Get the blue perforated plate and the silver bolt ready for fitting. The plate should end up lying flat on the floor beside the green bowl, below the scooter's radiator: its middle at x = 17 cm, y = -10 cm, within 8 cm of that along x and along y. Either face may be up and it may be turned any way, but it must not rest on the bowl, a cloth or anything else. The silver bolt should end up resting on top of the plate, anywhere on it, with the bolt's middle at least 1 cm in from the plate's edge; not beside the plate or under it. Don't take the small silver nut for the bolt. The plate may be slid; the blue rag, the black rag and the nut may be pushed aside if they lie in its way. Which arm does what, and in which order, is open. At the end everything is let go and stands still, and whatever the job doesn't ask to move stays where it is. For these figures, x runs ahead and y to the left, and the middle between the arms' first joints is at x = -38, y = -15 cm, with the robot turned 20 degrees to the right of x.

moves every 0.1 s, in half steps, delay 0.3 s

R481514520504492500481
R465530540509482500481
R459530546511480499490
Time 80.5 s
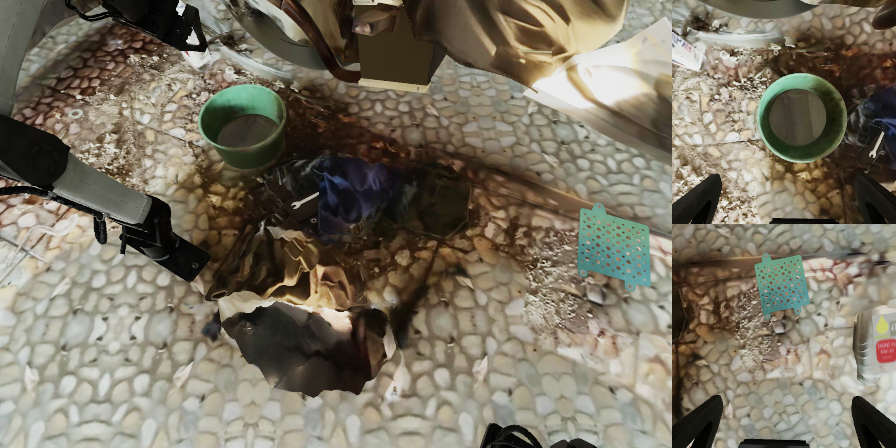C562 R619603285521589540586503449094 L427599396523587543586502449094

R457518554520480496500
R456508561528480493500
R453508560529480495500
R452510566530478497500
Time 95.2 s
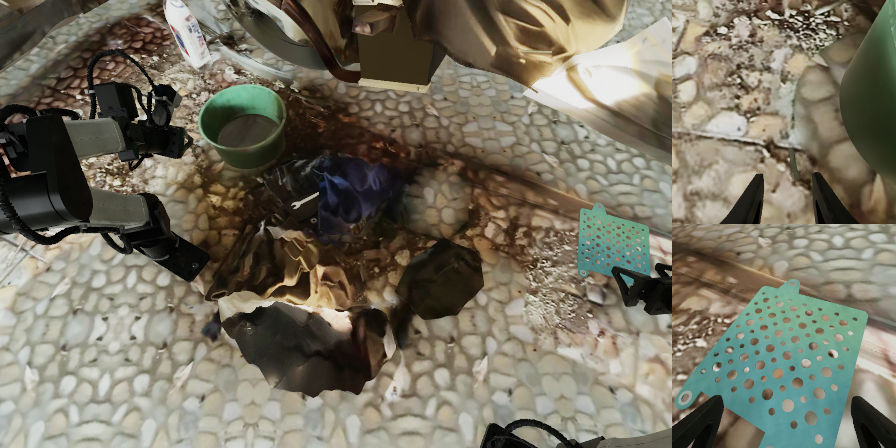C562 R643674318486553584599509510094 L402666398520574564595501470034

R519492522509492500500 L513496507505510497500
R515490519511492499500 L510496506505508497500
R508490514508492498500 L507498505503506498500
R506488510509494500500 L504500503
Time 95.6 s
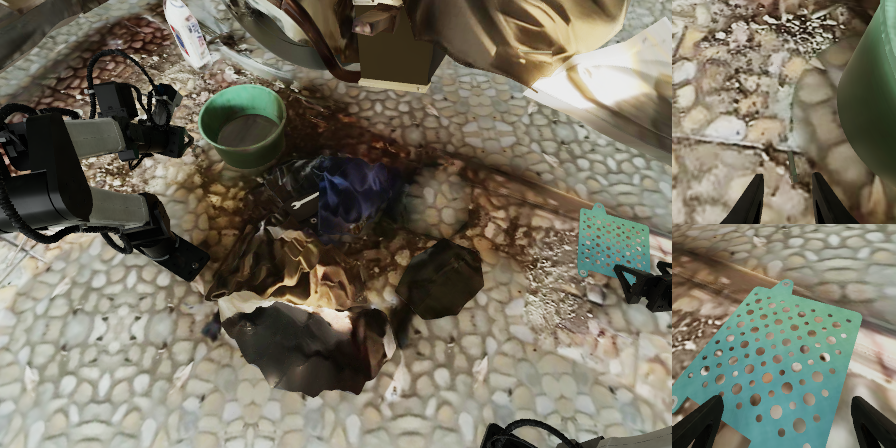C562 R646675319486553584599510510094 L402666399521573565595501468034

R506488510508494498500
R506488510508494498500
R506488510508494498500
R508490510508494498500
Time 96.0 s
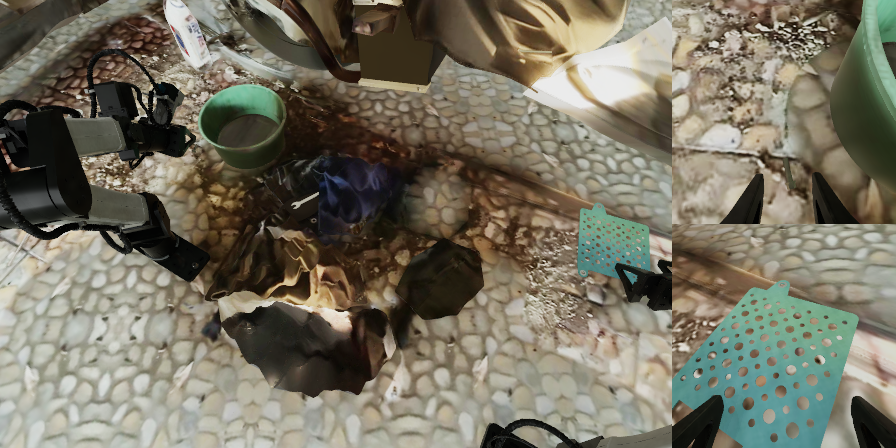C562 R647675320486553584599510510094 L403666399524572565594500465034

R504492507506494499500
R499496503
hold
hold
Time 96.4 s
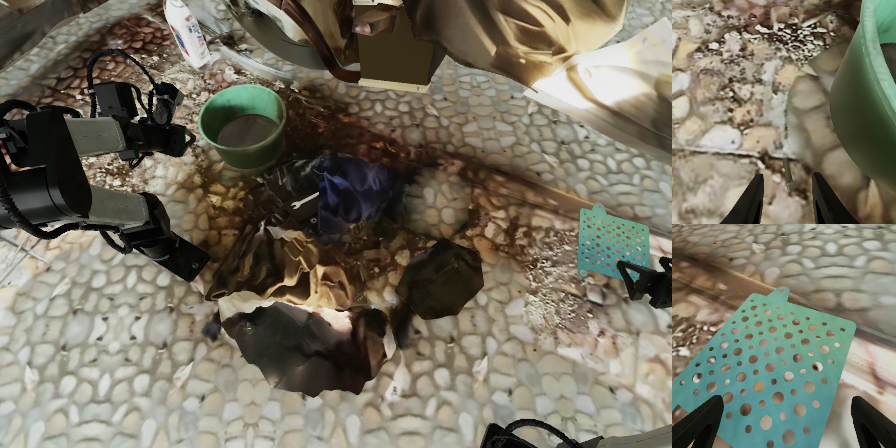C562 R647674321485551585599509512094 L403666399524572565594500465034

hold
hold
hold
hold
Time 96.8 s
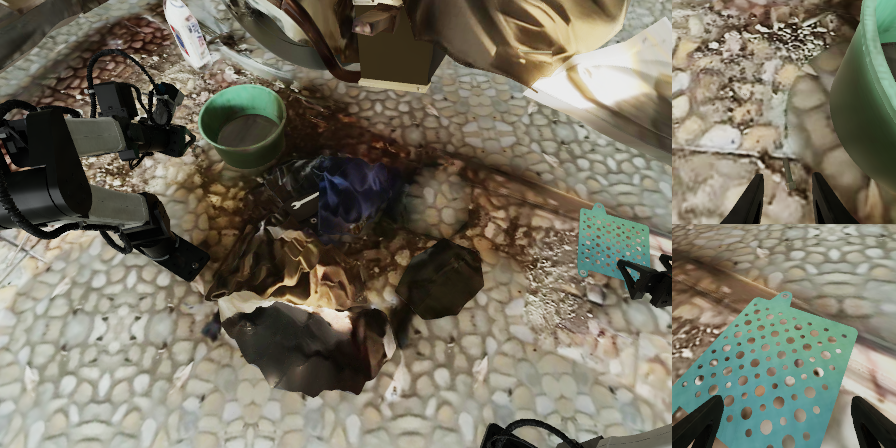C562 R647673322483550585599508514094 L403666399524572565594500465034

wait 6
R509510511 L499516503
R514518522 L500532504
R512524521 L500544509
R502522515 L498540517
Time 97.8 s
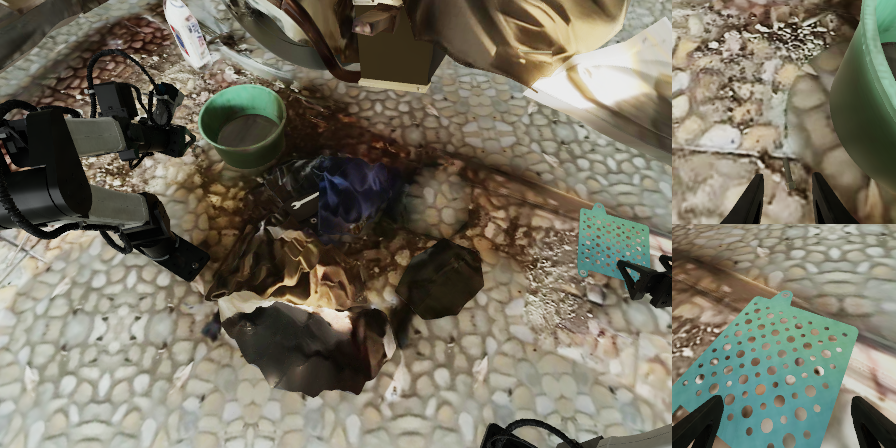C562 R647673322483550585599509514094 L403666399524572565594500465034

R494516510500502500500 L496524523510498501495
R488520507 L496510525513498502495
R478524505498502505500 L496500523514498504495
R471530505498502508500 L499506514508498502500
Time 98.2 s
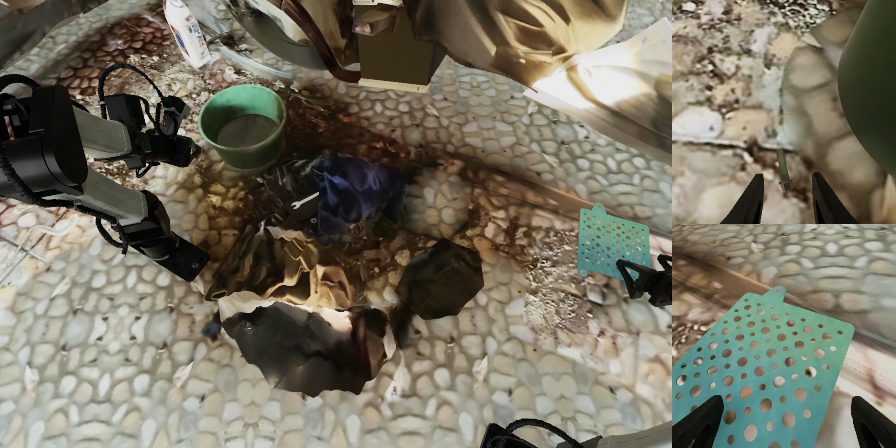C562 R649676323483549585599509515094 L404675398525575561594497465033

R462530505496502509500 L499508507
R453530506495502512500 L497512504
R448530506493502513500 L499514498
R445530508492502514500 L500516496
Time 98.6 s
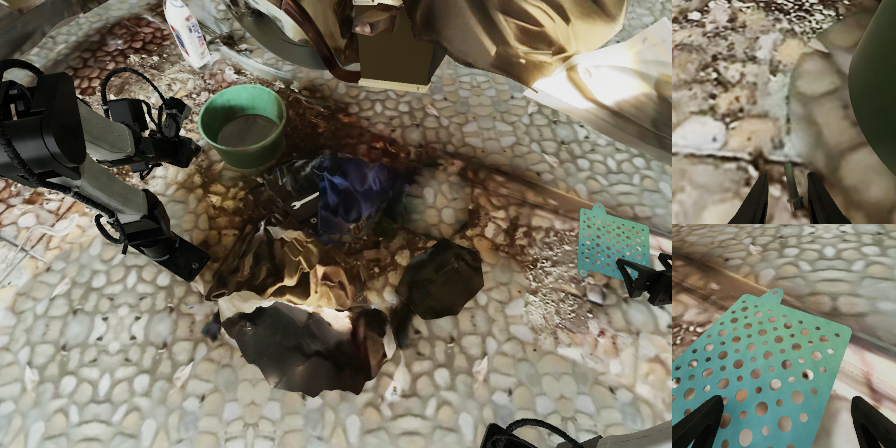C562 R649676324484548586599507514094 L403676400525572565594500465028

R442528507490502515500 L502518492495498498500
R438528507488502516500 L501518490493498499500
R436528504486502517500 L502518487491498500500
R434528505485502515500 L503518485490498499500
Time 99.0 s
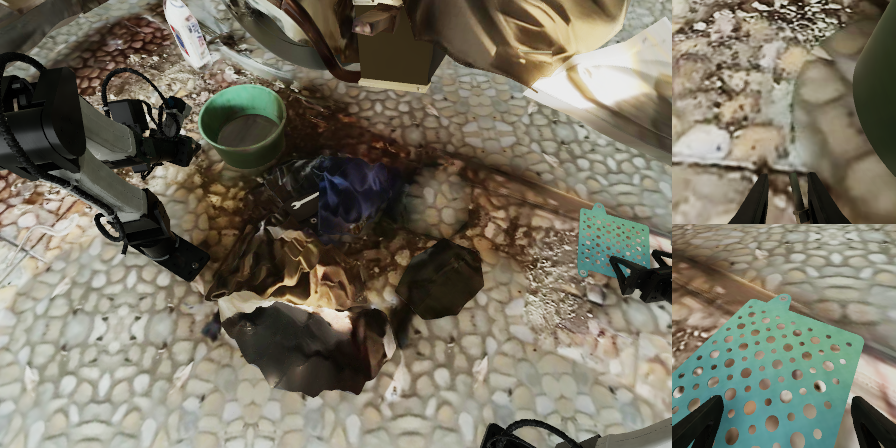C562 R646677326484546587599505516094 L403676402524569568593502464028

R433526503484502516500 L503518485490498499495
R432526501484502516500 L501518486490498499495
R431526499484502516500 L501518486491498500495
R433526498484502516500 L498518485491496500495
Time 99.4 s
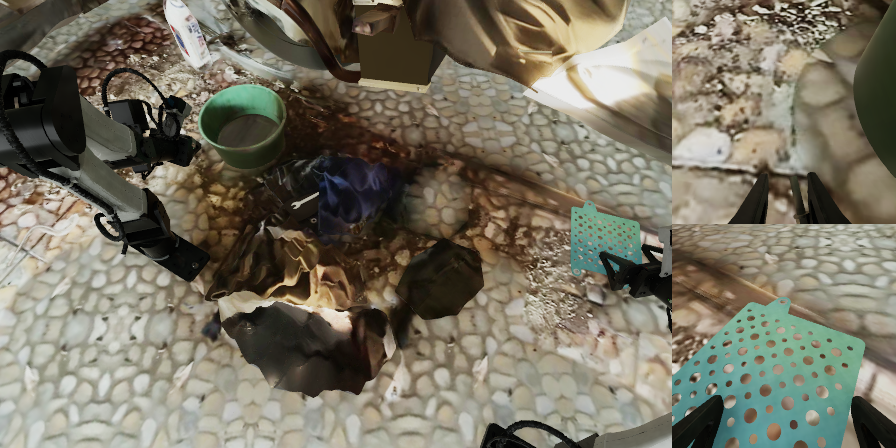C562 R642677329482544588598504518094 L403676403525569568593502464027

R434526496482502517500 L498518485489496501495
R434526496482502517500 L498518485488496500495
R434526496482502517500 L498518485488496500495
R433526494481502515500 L498518485488498500495
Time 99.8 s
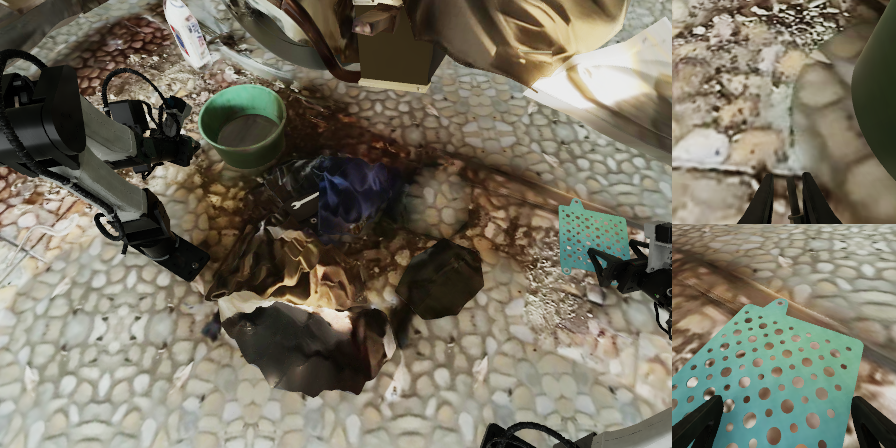C562 R637677331480544587598504521094 L403676403525568568593502464020

R434526493481502515500 L500518484488498500495
R433526491481502515500 L501516486491498500495
R435526490483502514500 L501502486490498499495
R434526488483502514500 L501488486490498499495
